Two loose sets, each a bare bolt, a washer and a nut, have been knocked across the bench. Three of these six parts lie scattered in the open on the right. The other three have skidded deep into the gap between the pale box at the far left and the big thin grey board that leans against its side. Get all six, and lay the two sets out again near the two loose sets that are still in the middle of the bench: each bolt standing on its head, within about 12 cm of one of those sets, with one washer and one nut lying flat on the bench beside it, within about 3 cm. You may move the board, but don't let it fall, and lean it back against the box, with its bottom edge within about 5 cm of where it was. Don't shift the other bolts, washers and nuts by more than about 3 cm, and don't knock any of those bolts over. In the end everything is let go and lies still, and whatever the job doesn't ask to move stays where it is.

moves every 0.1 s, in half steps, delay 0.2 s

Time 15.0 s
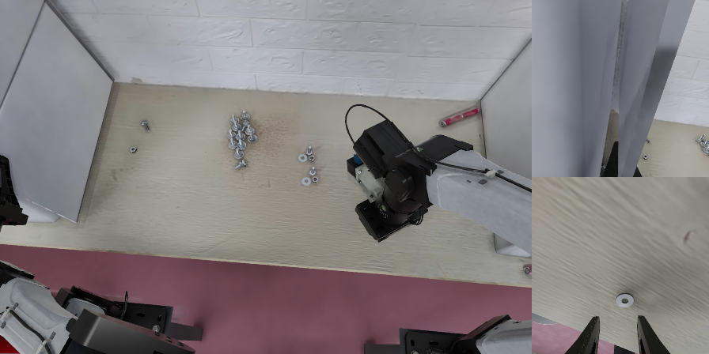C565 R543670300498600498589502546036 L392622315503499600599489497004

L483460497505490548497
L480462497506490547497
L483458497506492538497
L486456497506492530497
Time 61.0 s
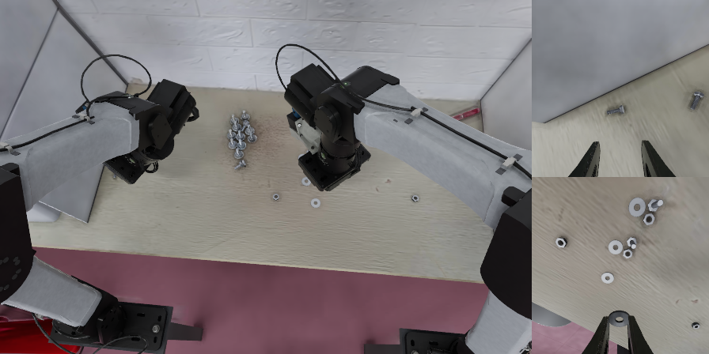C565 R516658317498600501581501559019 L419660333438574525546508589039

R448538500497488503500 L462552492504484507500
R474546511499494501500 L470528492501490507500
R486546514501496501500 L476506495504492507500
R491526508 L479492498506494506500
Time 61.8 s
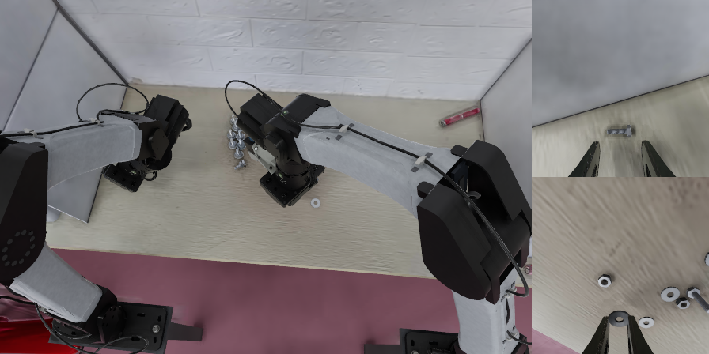C565 R503670316499600499573502569019 L413670333434572523535503594039

L480488500506494506500
L480488500506494506500
L484488501506494506500
L489488503504496504500
L494490503
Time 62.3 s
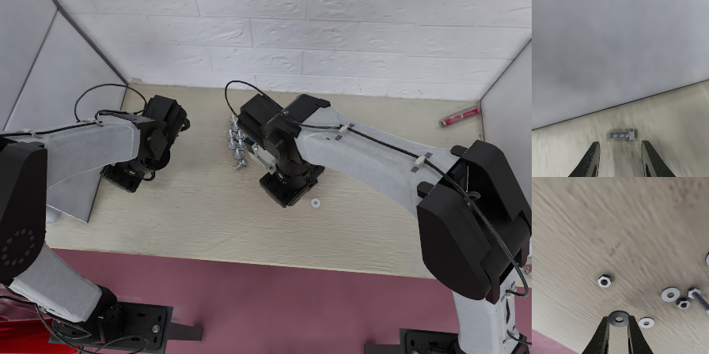C565 R503670316499600499573502569019 L412670333433571522534503594039

L496492501
L497492503
L497492503
L497492503
L497492503
L497492503
L497492503
L500494503
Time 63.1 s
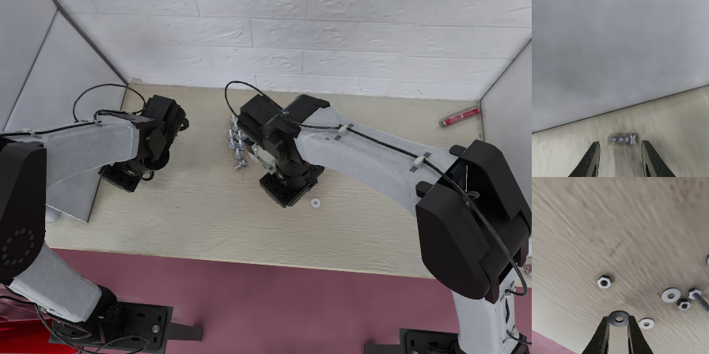C565 R503670316499600499573502569019 L411670333432570522533503594039

L500494503
L501494504
L501494504
L501494504
R507512504500500497500 L501510504
R511526509502498496500 L498524504500500497500
R513534505 L499534501
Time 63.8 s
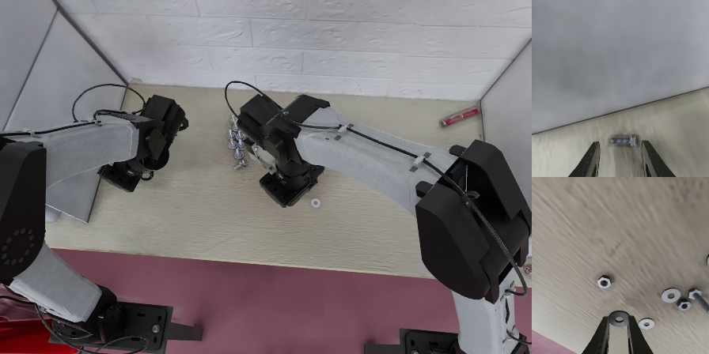C565 R503670316499600499573502569019 L411669333432570522533502595039

R518536502499498493500 L496542493492500500500
R523528498497500491500 L497538489489502500500
R520520498499502493500 L499528490492502500500
R518512499 L500522492493502498500
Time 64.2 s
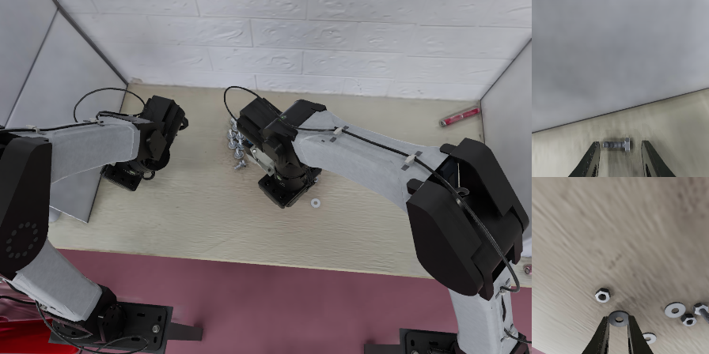C565 R502674317498600500571502570019 L411672334432570523532499595039

R517510498 L502520490493502498500
R516508499 L500520489492502500500
R517508498 L502518490492502500500
R517508498 L502518490492502500500
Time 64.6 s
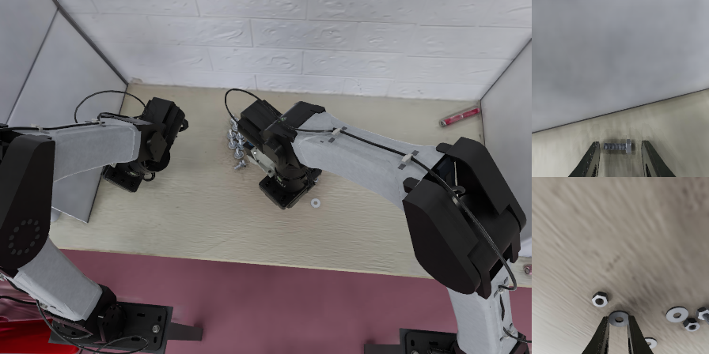C565 R502675317499600499571502570019 L410673334432570523531499595039

R517508498 L500518492493502498500
R516508499 L500518492493502498500
R516508499 L502518490492502500500
R516508499 L502516490492502500500
R516508499 L503516492492502500500
R516508499 L503516492493502498500
R516508499 L502516493493502498500
R514506500 L503516492492502500500
R510502502 L503516492493502498500
R506500500 L503516492493502498500
L503516492492504500500
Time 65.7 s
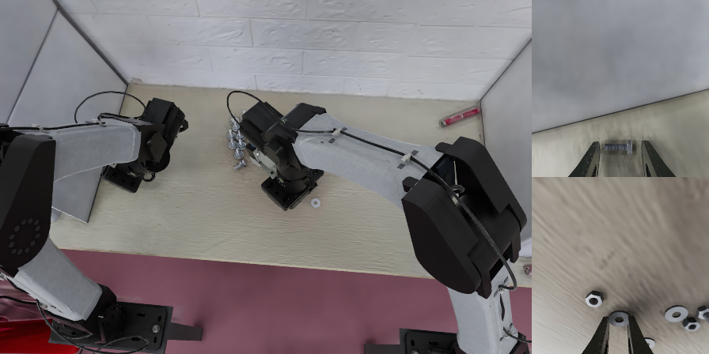C565 R504676317500600499572500570019 L410673334432570523531499595039

L503516492493502498500
L503516492493502498500
L503516492493502498500
L500522489492502500500
L500530486493502498500
L500530486493502498500
L500524486492502500500
L502520490492502500500
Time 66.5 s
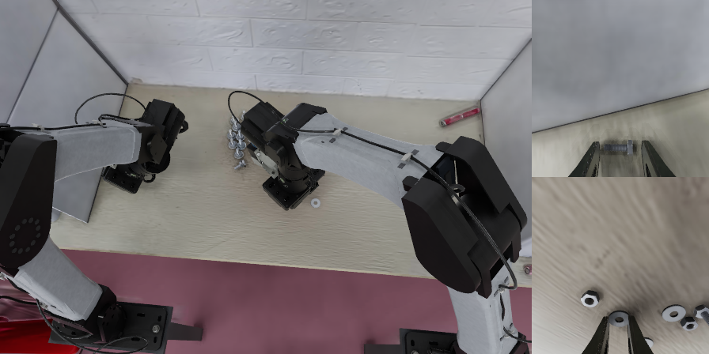C565 R504676317501600499572500570019 L410674334432570523531499595039

L502518493492502500500
L503518492493502498500
L502516493493502498500
L502516493493502498500
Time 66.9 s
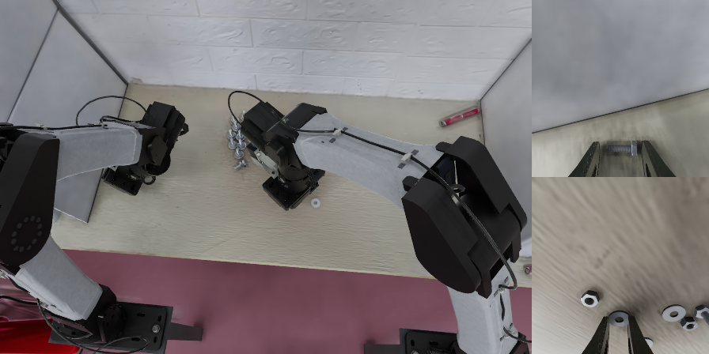C565 R504676317501600499572500570019 L410675333432570522531500595039

L502516493493502498500
L502516493493502498500
L502516493493502498500
L503514494493502498500
L502514493493502498500
L503514494
L504514493
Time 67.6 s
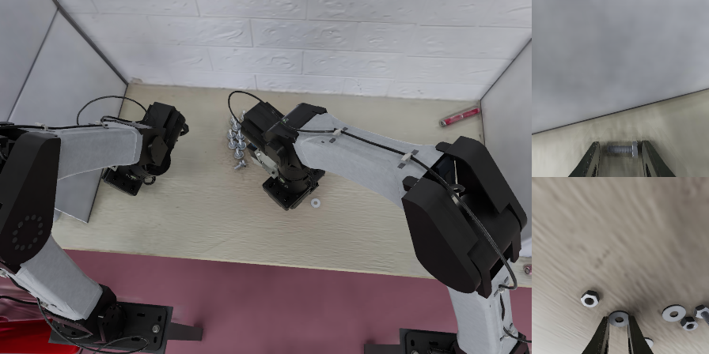C565 R504676317501600499572500569019 L410675333432570522532501595039

L504514493
L504514493
L504514493
R493476507504500504514 L503518492496500496495
R484452515508500509511 L504522490496500496495
R486420517510500510506 L504522490496500496492
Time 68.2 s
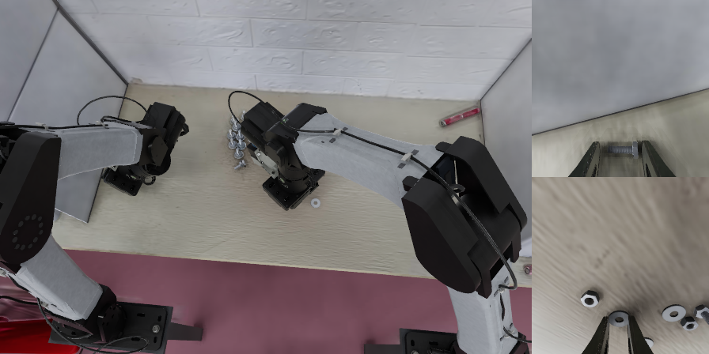C565 R504676317501600499572500569021 L410675333432569522532501595038

R483388519511500512500 L506522489496500496492
R502378526514514514500 L507520490494500494492
R525384529515526516500 L510522490495502491492
R579410521511550514500 L514502503499502490492
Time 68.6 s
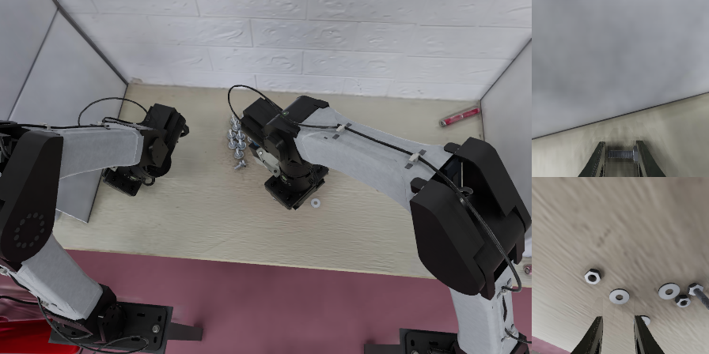C565 R506670315503600497572500569030 L409675333430567523532501595028

R617432515505568511500 L517482514505502487492
R647458500500580508500 L520452515505502487495
R651474496498586507500 L522424517506504486495
R649490493497586508500 L539416523509518486506
